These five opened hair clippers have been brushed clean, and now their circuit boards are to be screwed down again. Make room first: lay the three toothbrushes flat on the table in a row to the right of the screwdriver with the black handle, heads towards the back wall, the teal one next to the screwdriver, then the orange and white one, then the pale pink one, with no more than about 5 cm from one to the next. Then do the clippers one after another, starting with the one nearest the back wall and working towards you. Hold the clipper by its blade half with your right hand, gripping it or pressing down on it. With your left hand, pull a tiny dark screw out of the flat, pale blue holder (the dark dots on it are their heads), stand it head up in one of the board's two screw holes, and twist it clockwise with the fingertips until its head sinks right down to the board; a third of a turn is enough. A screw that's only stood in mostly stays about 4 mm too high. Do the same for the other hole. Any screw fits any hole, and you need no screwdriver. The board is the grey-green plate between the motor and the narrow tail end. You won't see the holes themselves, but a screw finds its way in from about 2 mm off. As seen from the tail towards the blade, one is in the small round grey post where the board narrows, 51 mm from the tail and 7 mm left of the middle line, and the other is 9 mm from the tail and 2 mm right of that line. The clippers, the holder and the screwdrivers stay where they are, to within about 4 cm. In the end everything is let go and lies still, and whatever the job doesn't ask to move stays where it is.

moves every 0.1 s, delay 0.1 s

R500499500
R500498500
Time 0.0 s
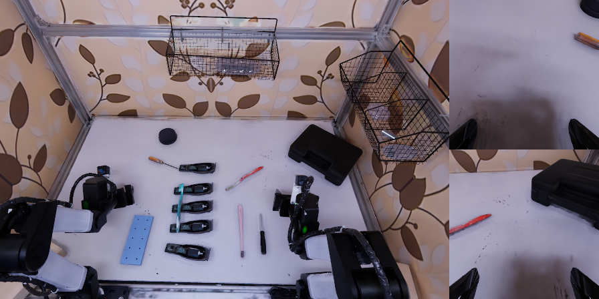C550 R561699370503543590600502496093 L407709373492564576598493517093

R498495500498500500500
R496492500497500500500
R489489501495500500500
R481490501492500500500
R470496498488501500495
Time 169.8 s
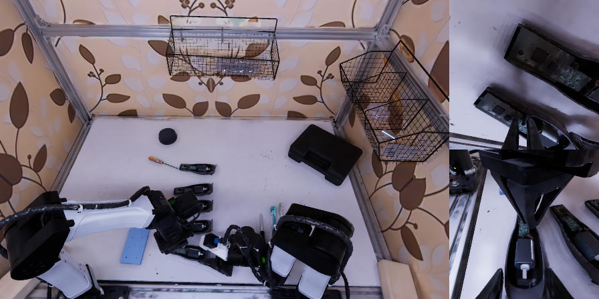C550 R486708318411542516518500598041 L470709323511599497590491543006

L501503500510586498500
L501503500510586498500
L501503500510587498500
L501503500510587498500
L500502499510587499500
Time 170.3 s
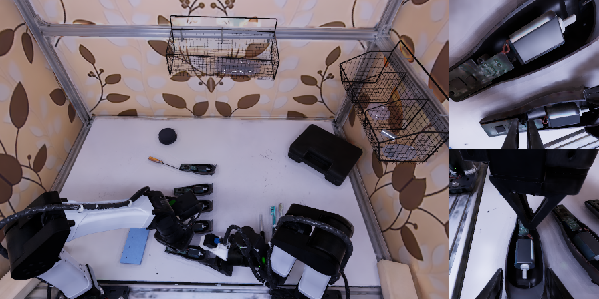C550 R486708318411542516518500598041 L470709323511599497584489447006

L500501500511587498500
L500501500508564499500
L500500500505541499500
L500500500503522500500
L499500501502512500500
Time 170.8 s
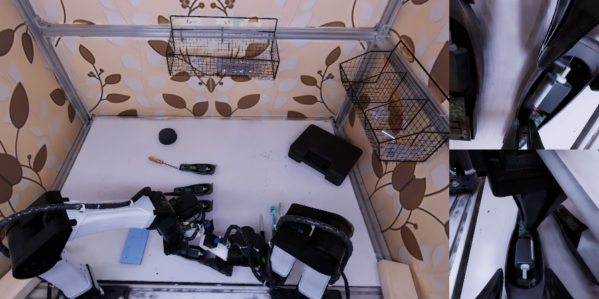C550 R486708318411542516518500598041 L470709323511599497523495403006

L499500501502507500500
L499500500501505500500
hold
hold
hold
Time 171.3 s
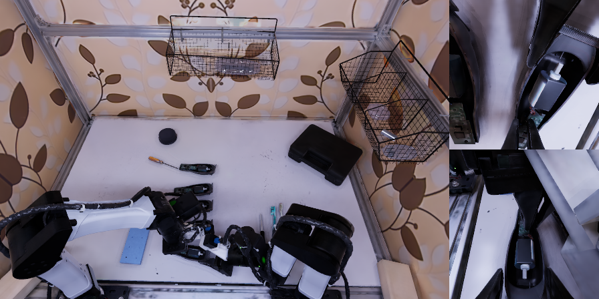C550 R486708318411542516518500598041 L470709323511599497514495401006

hold
hold
L500499500500497500514
L500499500500496500508
L500497500499492500500
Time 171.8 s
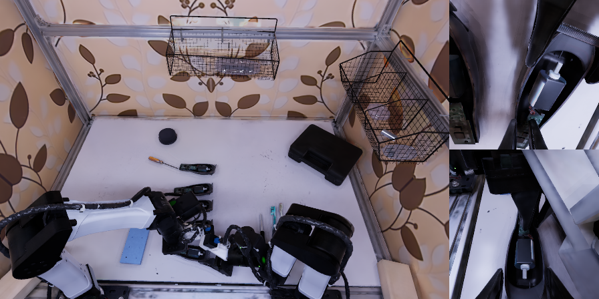C550 R486708318411542516518500598041 L470709323511599497514496401013

L500495500499488500500
L499488501498478501500
L499481502497469501500
L494474501496456501500
L493467503497445501500
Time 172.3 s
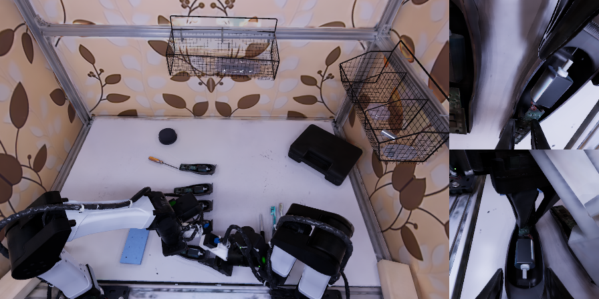C550 R486708319411542516518500598041 L468709322508600496533493406014

L482472502497435501500
R501502499 L472480500496429502500
R501502499 L462489499496425503500
R501502499 L455495496495423504500
R501502499 L455497496495422504500
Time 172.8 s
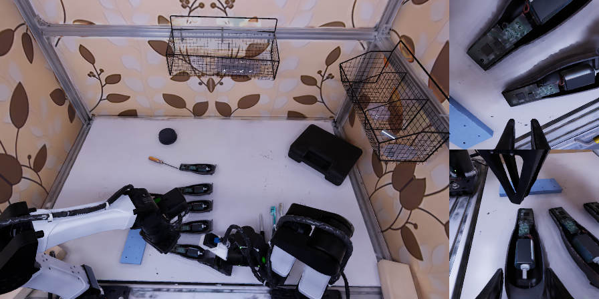C550 R486707319410541517518500598041 L459702320508600497588492454014

R501502499 L456497497496422504500
R501502499 L457497497497422504500
R501502499 L457497496498423505500
R501502499 L456497495498423505500
R501502499 L454498495498423505500
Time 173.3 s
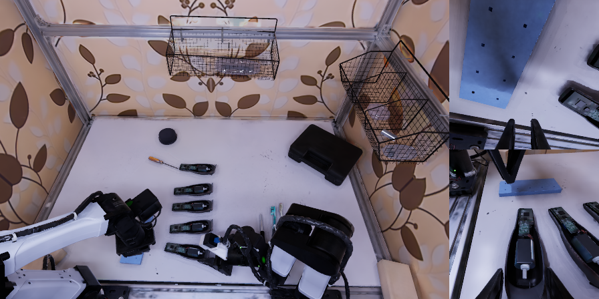C550 R486707319411541517518499598041 L442703318506600498590496542014

R501502499 L458503495498423505500
R501502500 L463509494498424505500
R501502500 L476512496499438505500
R501502499 L487513499500451504500
R500502499 L495509503501469502500
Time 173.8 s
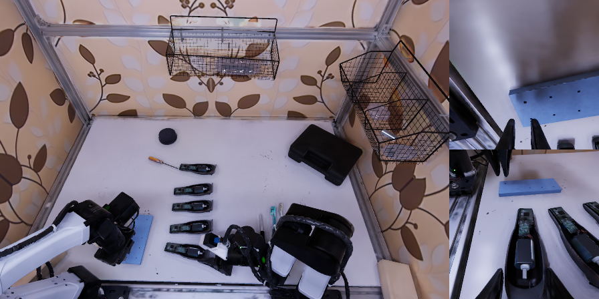C550 R486707319411541517518499598041 L429706314501600498528502596013

R500502499 L498506506502480501500
L499503507503488500500
L499501506502492500500
L499500505502494501500
L499499505502495501500
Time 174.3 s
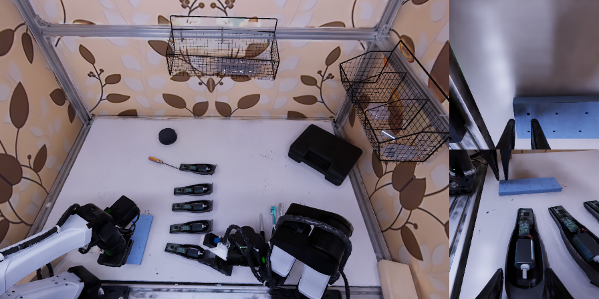C550 R486708319411542517518500598041 L428709314501600498510502599013

L498499504501496501500
L498499504501496501500
L498499503501497501500
L498498503501497501500
L499498503
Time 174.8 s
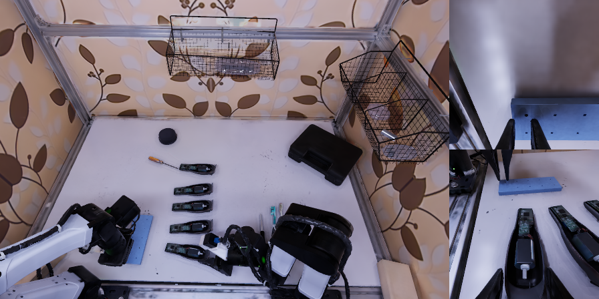C550 R486708319411542517518500598041 L428710315500600499508501600013

L499498502
L500498502
L501498502
L501498501
L501498501
L501498501
L501498501
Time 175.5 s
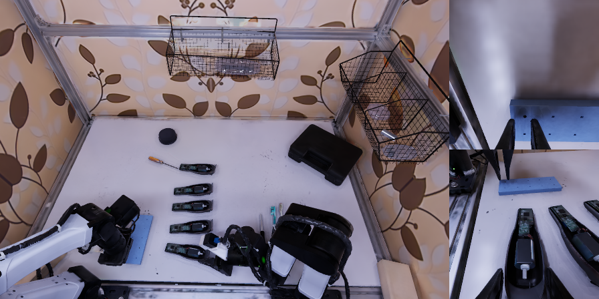C550 R486708319411542517518500598041 L428710315500600499506501600013

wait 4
L499502499
L499504499
L499506499
L499509499
L499510499
L499511499
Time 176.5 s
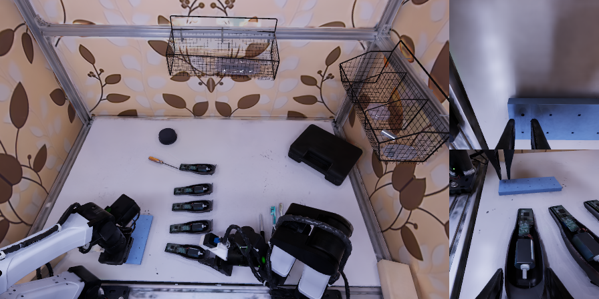C550 R486708319411542517518500598041 L428710316500600499506501600013

L499509499
L499507499
L499506498
L499506498
L498506498
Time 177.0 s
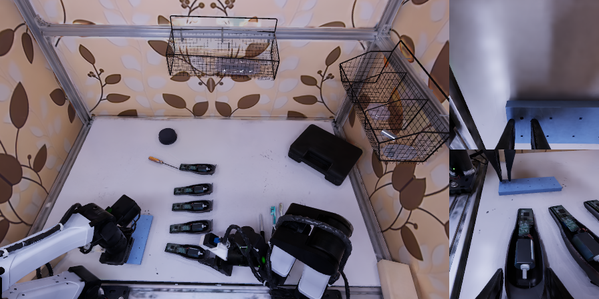C550 R486708319411542517518500598041 L428711316500600500506500600013

L499505498
L499503499
hold
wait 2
L500501500500500499495
L500501500500500499495
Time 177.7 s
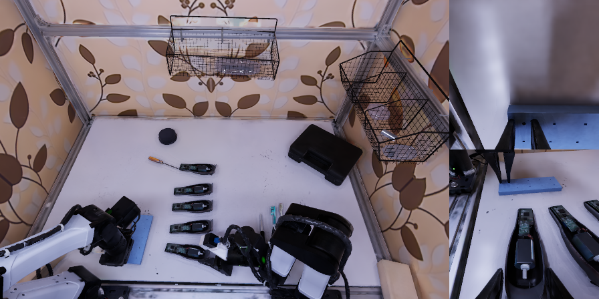C550 R486708319411542517518500598041 L428712315500600500505500600012

L500501499500500500495
L500501498499501500495
L500501499499500500495
L500501499499500500495
L500501499499500500496
L501500499500500500505
L501499499
L501498499
L500496499
L500493499
L501481499499503499500
L501470499499506498500
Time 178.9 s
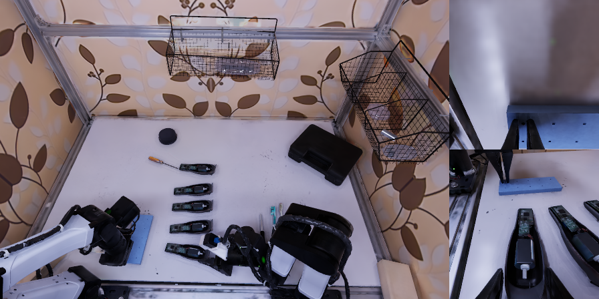C550 R486708319411542517518500598041 L428712316500600500506500600005

L521465504499514496500
L539467507499520494500
L557478508497523494500
L565487509497522493500
L568494512499519492500
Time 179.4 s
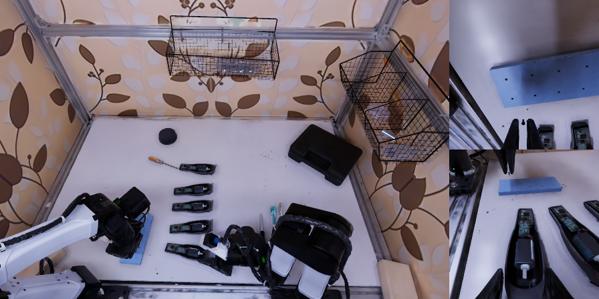C550 R486708319411542517518500598041 L439703319504600499526500596005

L570496515501518490500
L553499513503512491500
L535503509502507492500
L518502505502503494500
L512501502501502496500
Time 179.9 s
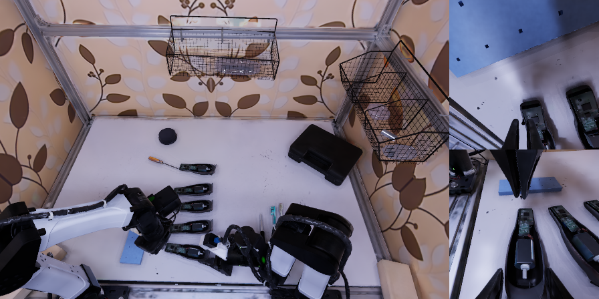C550 R486708319411542517518500598041 L456705323508600497543499590005

L508501500
L506502498
L506501497
L505500497
L505499497
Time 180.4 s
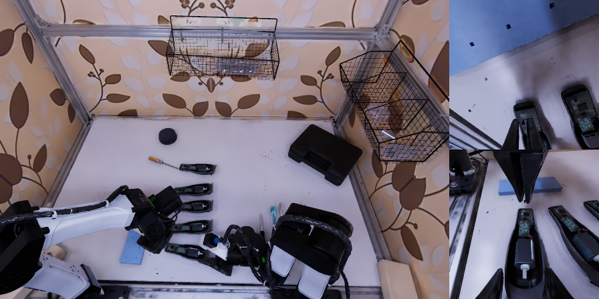C550 R486708319411542517518500598041 L457707324510600498543497590005

L505498497
L505498497
L505498497
L504498497
L503497499
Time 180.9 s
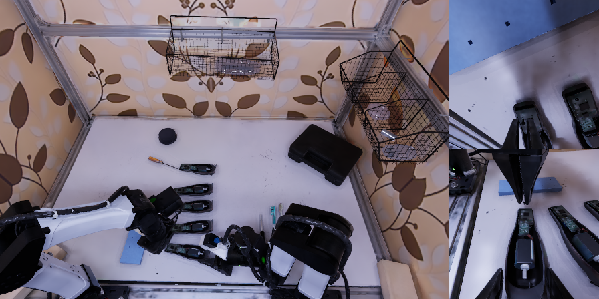C550 R486708319411542517518500598041 L458707323510599498544498590005

L503497500
L502497501
L502497501
L501498501
hold
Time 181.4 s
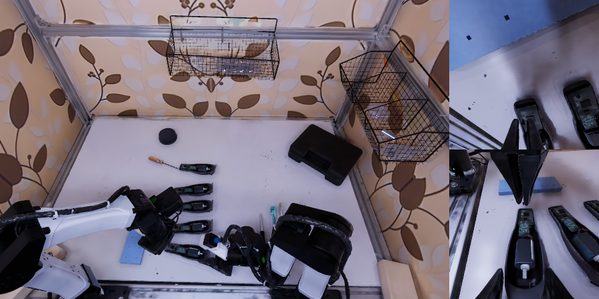C550 R486708319411542517518500598041 L459707323511599497545498589005

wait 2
L500501500
L500503500
L499504500
L499506500
L499507500
L499508500
L499507500
L498507499
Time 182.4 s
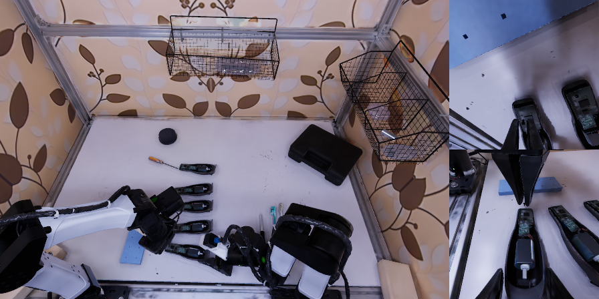C550 R486708319411542517518500598041 L459707324511599497545497589005

L498506499
L498506498
L497506498
L498505498
L499503499
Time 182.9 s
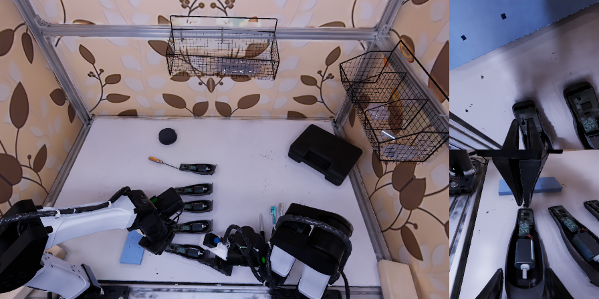C550 R486708319411542517518500598041 L459708323511599497545497589005

hold
hold
hold
hold
L500503500
L501505500
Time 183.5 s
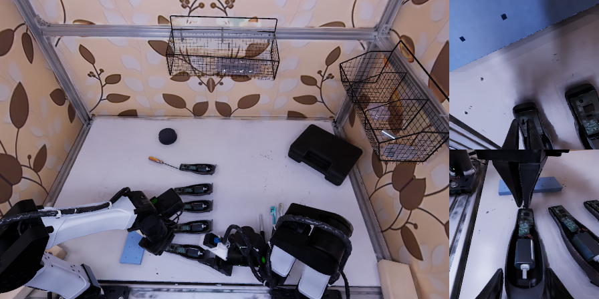C550 R486708319411542517518500598041 L459709323511599497545497589005

L501505500
L500503500
hold
hold
L499501500502523500500
L500502500505547499500
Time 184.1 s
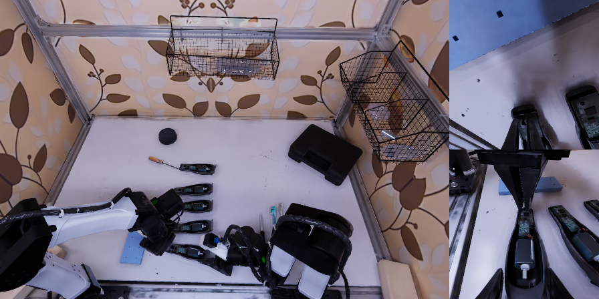C550 R486708319411542517519500598041 L459710323511599497546497589005

L500502500507566499500
L500503500509577498500
L500503500509582498500
L500504500510585498500
L500503500510586498500
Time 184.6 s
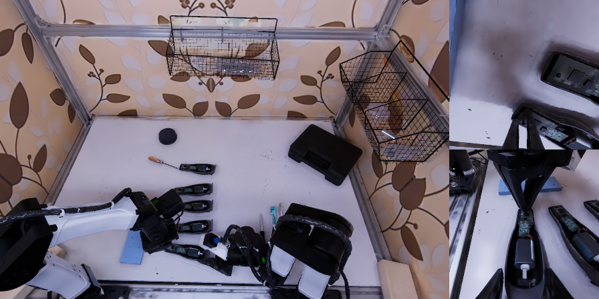C550 R486708319411542517519500598041 L459710323511599497595490530005

L500503500510587498500
L500503500510587498500
L500503499510587498500
L500502500510587498500
L500501500510588498500
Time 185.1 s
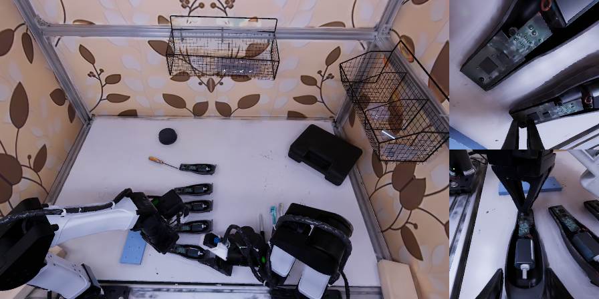C550 R486708319411542517518500598041 L460710323511599497581489442005

L500501500508564499500
L500500500505540499500
L500500500503521500500
L499500500501511500500
L500500500501506500500
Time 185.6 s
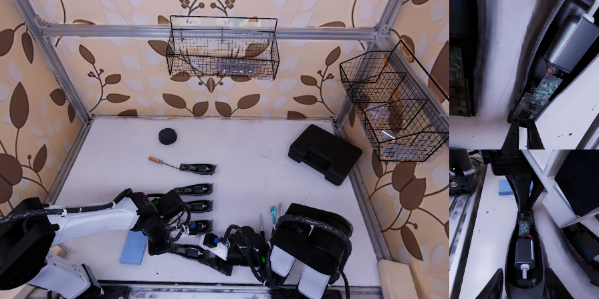C550 R486708319411542517518500598041 L460711323511599497522495403005

R500500500500500500519 L500500500501504500514
R500500500500500500519 L499499500500503500508
R501500500500500499513 L500497500
R502503499 L500495503
R502503498 L500486503501497501500
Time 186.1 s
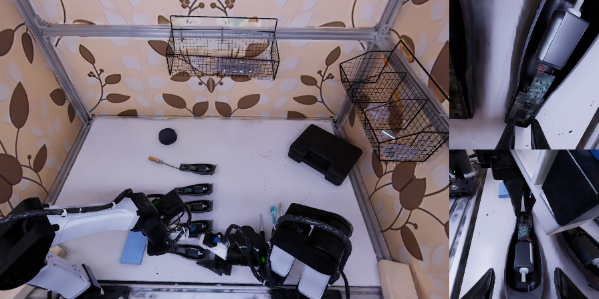C550 R486707319410541517519499598059 L459711322510599496517494402013

R502504498 L500478503501493502500
R502504499 L492464507501486503507
R502503499 L484454510502479504507
R502501499 L468453513502474506516
R503498499 L455457515502471508513
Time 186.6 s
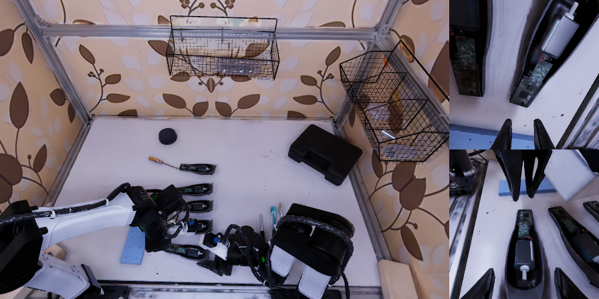C550 R486708319411542517519500598059 L458704323507600496523495403020

R504493499 L454467512500474508513
R506491499 L460473509500479507507
R510489497 L474480505501486505505
R512490495 L484484504502490503500
R516492494498499496500 L492488504502493501500
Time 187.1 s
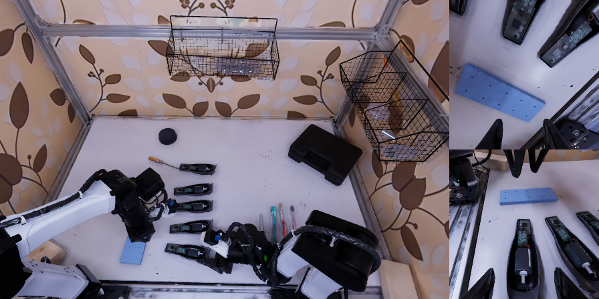C550 R486701319410538518519498598059 L444693326500600497550497413040

R518495492497498495500 L496489506503494500500
R519499490496498494500 L498489507503495499500
R519501489495497493500 L499489507504495499500
R517505489494497493500 L499490507504496498500
R515506490494497493500 L499490507504496498500
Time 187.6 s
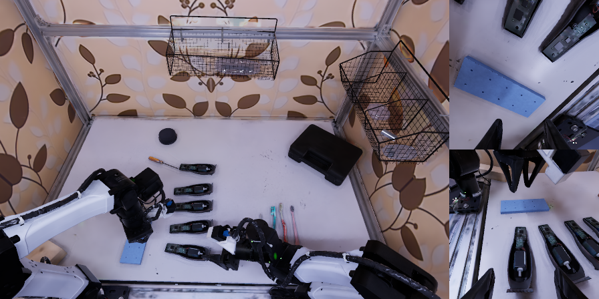C550 R491692319409536520520496598059 L442693326498600496551497414040

R510508491495497494500 L500492506503496498500
R506506493496497496500 L500494504502498499500
R503504495498497497500 L500498502
R501502497498498499500
R499499498
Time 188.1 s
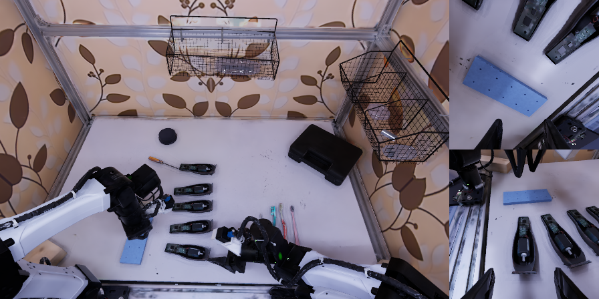C550 R495693317411542518520499598059 L442690328500600499554499416040

R498498498
R498498499
R498498499
R498498499
R498498500
R499498500
